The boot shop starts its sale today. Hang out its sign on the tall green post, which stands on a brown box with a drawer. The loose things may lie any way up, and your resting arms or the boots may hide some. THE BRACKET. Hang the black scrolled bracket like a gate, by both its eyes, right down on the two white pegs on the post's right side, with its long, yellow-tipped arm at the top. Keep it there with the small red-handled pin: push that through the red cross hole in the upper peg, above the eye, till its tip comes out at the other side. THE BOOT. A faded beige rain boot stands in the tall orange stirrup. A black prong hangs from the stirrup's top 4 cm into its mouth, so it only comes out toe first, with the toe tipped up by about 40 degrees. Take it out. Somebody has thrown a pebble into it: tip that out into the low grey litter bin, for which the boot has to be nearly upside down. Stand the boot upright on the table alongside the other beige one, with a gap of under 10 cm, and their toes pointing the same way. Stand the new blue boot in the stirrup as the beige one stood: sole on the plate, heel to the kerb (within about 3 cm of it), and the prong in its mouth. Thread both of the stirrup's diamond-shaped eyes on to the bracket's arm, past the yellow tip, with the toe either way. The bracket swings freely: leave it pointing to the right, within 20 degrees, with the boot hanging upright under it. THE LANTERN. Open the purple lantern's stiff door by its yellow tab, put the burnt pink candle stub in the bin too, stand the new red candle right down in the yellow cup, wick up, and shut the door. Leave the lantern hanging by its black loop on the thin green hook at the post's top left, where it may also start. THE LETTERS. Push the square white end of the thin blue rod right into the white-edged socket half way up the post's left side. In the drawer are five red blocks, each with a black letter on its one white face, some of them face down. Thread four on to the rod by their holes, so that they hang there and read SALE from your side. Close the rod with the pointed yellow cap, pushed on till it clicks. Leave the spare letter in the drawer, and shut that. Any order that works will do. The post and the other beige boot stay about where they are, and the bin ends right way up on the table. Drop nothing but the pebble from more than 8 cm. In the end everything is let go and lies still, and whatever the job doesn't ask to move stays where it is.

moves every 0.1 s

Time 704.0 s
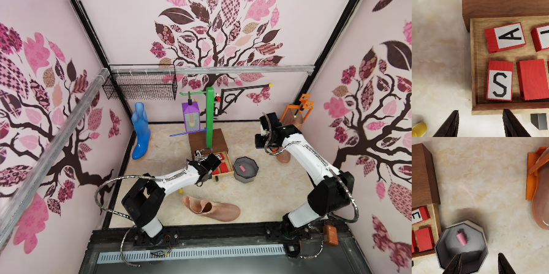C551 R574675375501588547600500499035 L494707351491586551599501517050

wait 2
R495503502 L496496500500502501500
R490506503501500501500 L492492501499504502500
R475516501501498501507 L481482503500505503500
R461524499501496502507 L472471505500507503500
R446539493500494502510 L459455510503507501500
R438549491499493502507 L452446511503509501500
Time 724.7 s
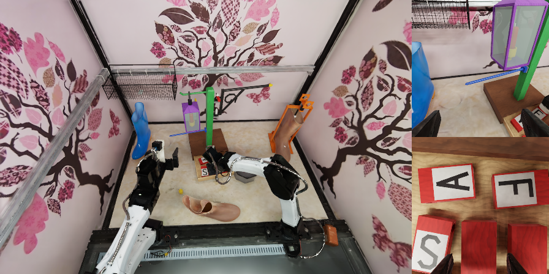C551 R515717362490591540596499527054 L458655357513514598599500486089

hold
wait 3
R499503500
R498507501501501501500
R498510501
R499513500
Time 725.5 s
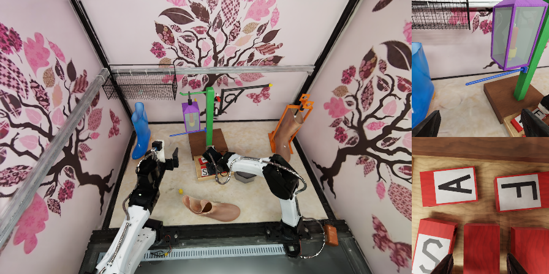C551 R514718363488590541596500526054 L458655356513514598599500486089

R503516497499500499500
R506519494498500498500
R506516494498500497500
R505512494
R504508495
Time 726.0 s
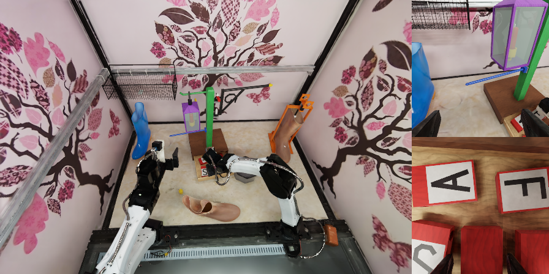C551 R514721363489591541597500526054 L458655356513514598599500486089

R504506496
R504506496
R504506496
R504506496
R504504496
R502503498
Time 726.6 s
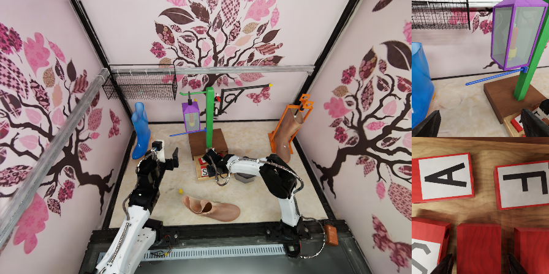C551 R515723362490591540597499526054 L458655356513514598599500486089

hold
hold
hold
R500499500500500500460
R500499500500500500460
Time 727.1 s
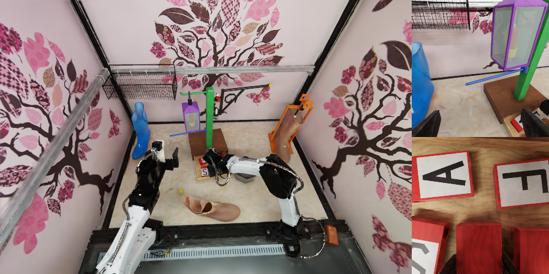C551 R515723362490591540597499526041 L458655356513514598599500486089

R500499500500500500460
R500499500500500500460
R500499500500500500460
R501497499
R503495498499500499490
R503490498
R503485498
R502479498
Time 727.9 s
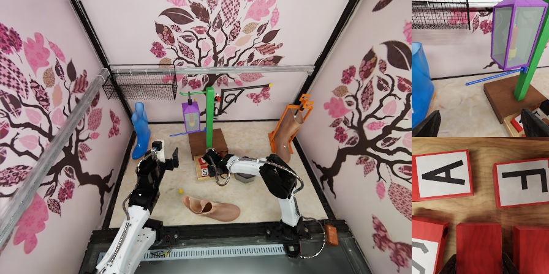C551 R516723362491592539597498526041 L458655356513514598599500486089

R501473499
R498471501
R495469503502500503490
R494471504503500504490
R495475504503500504490
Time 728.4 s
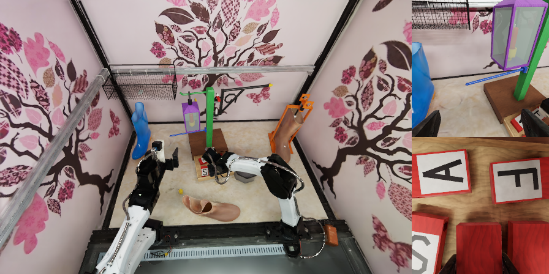C551 R516720361493593537596497526041 L458655356513514598599500486089

R496477503503500504490
R495477504503500504490
R495477504503500504490
R495477504503500504490
R495479504503500504490
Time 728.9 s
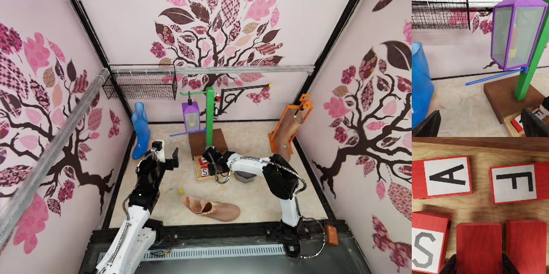C551 R516717362492592538597498526042 L458655356513514598599500486089

R496486503502500503490
R498496501
R500503499
R501504499
R500504499
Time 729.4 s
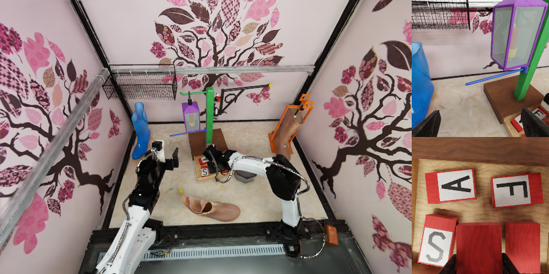C551 R515714362490591540597499526042 L458655356513514598599500486089

R500504499
R500504499
R500504499
R500504499
R500504499
R500504499
R500504499
R500504500
R500503500
R500503500
R500503500
R500503500
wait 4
R496499498497501505490 L507502500499504495500
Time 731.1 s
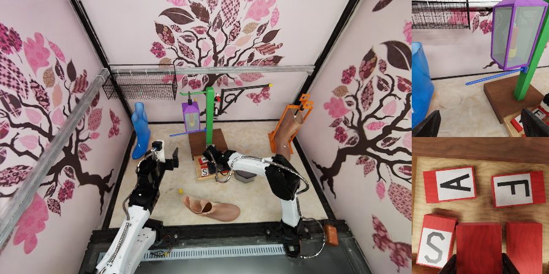C551 R515715362490591539597500526042 L458655356513514598599500486089

R493497496494502509490 L514504499498508491500
R487491495488506518490 L527510496495514483500
R484484496484509524490 L537514494493520477500
R481474495479512532490 L547519490490526471500
R477464493476513537490 L554520487489530467500
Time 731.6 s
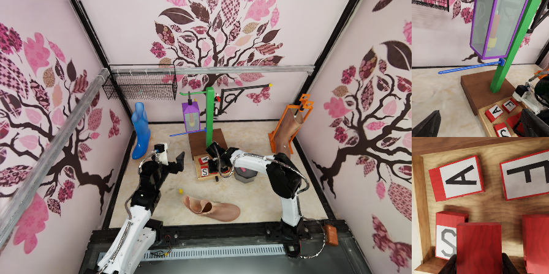C551 R512715360474594524596524514042 L468662354534518592593477470089

R476457489474513540490 L556521485486531466500
R476452485474513541490 L556518482485532466500
R477452480472512540490 L553514480484531468500
R479456478470511539490 L550513478483530469500
R481454480468509538490 L543512479484526474500
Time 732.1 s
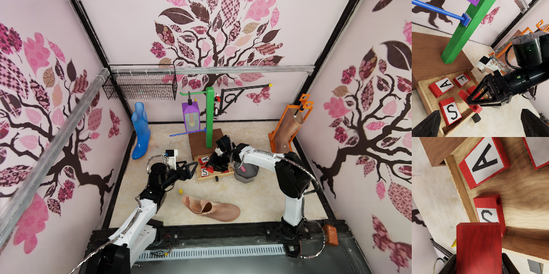C551 R507705357438579502577561480042 L487678349569522569563436457089

R483451483468508538490 L536509480486523479500
R485446484468505538490 L525505486491516486500
R487443483467503538490 L516503491494510491500
R490443482467500535490 L509498495499506495500
R493444481466497533490 L505495497501504496500
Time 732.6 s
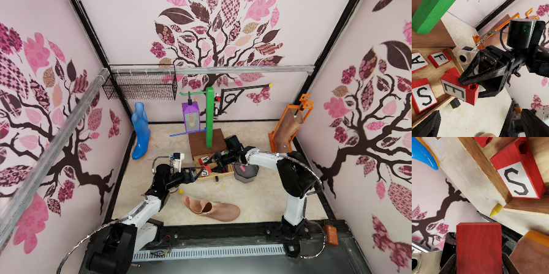C551 R503695352413547484547567442042 L494684345581521554547422459089

R496448484471495527490 L503494499502503497500
R499454486475493523490 L503495499502502498500
R501465490484494516490 L502496500
R503478493490495511490 L502496500
R503486494495496506490 L502497500
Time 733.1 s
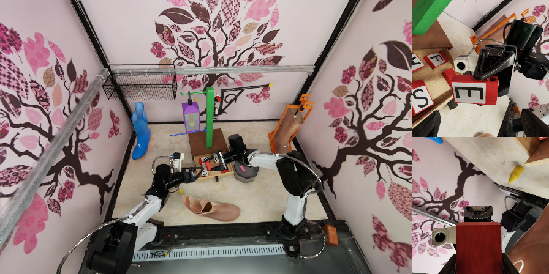C551 R503686350406522473535557426042 L495683344582519554545421458089

R503490496498497504490 L501498500
R503493497499498503490
R503494497500498503490
R503494497500498503490
R503495497500498502490
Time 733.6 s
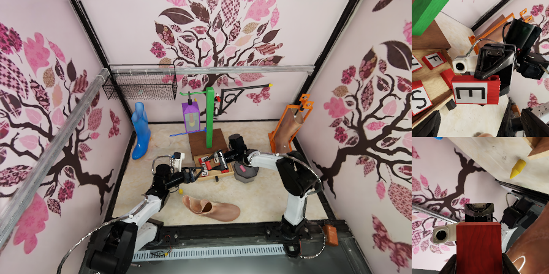C551 R503684350406520472535556425042 L495682344583518553544421457089

R503496497
R502496498
R501497498
R500497499
R500497499
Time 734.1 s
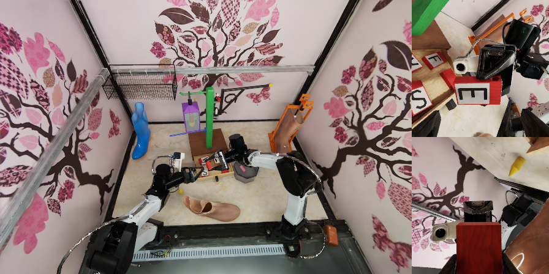C551 R503684349406519470535556425042 L495683344583518553544421457089

R500497500
R500497500
R500497500
R500497500
R500498500
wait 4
L502497503501500499500
L504495506503499498500
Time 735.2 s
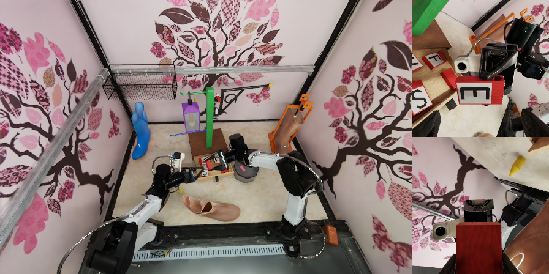C551 R503684349406519470535557426042 L495683345583518553544421457089

L509495510504499497500
L513494512505499497500
L516495514504499497500
L517493516504498498500
L516491516504498498500
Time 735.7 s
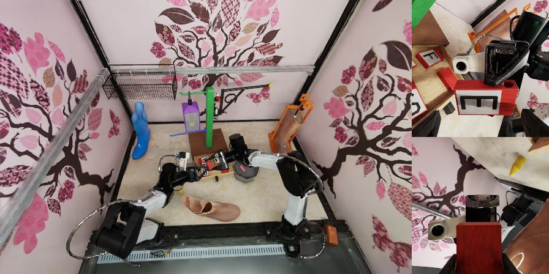C551 R503684349406519470535557426042 L501686347584519550543420458089

L514492514504498498500
L509493510503498498500
L507494507502498499500
L504492506503498499500
L502492506503499499500
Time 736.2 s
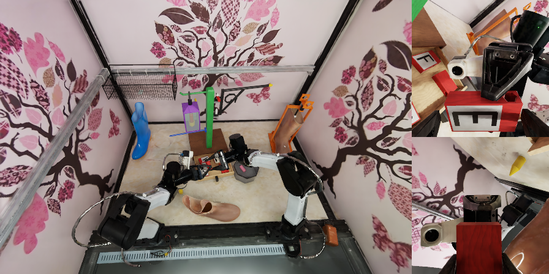C551 R503684349406519470535557426042 L504686349585518550542420457089

L501493505502499499460
L500494504502499499460
L500494504502498499460
L500495504502498499460
L499495505502498499460
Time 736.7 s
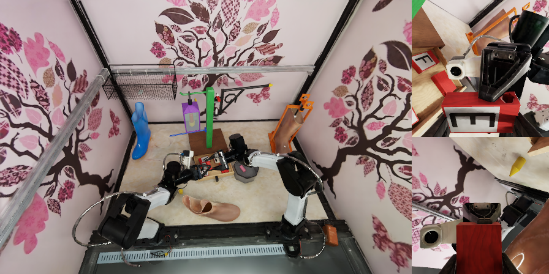C551 R503684349406520471535557426042 L505686349585518550542420457065

L499495505502498499460
L499495504
L500495504
L499495504
L499495504
L499495504
L499495503
L499496503
L499496503
L500496503
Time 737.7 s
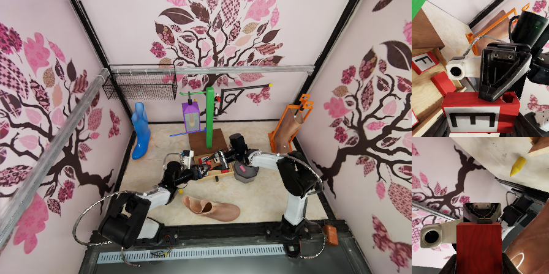C551 R504684349406519471535557426042 L505686349585517550542420457065

L500496502
L500496501
L500497501
L500497501
L500497501
L500497501
L500497501
L500497501
L500498501
L500498501
L500498500
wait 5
R500501499500500500514
R500501499500500500514
R500501499500500500513
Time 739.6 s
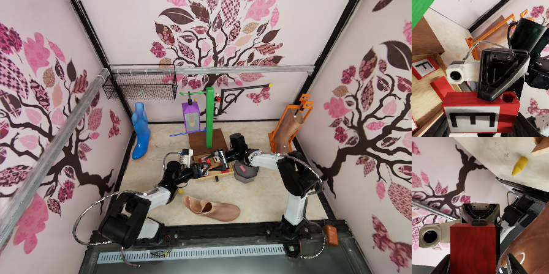C551 R504683350406519471534558426054 L505684351584515553542420456065

R500502499 L501504496
R501503498 L501505495499503502490
R501503498 L501505495499502502490
R505504497498499499500 L501505495499502502490
R509505496498498499500 L501505495499502502490
R518505496497497498500 L501505496499502502490
